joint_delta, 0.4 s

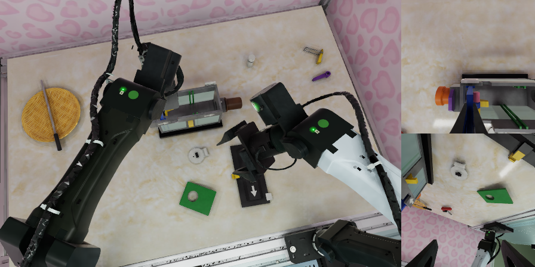R joints 25 85 66 -51 -32 97, 253 -90 166, 2 61 -79, -91 -31 -26, 75. L joints -34 120 113 -56 -15 -29, 447 52 170, 49 -1 -87, -3 -100 0, 7. Camera 156 3 767, 27 -6 -96, -21 -98 0

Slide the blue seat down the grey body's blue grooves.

R500500500500500500499 L498504429571500502493
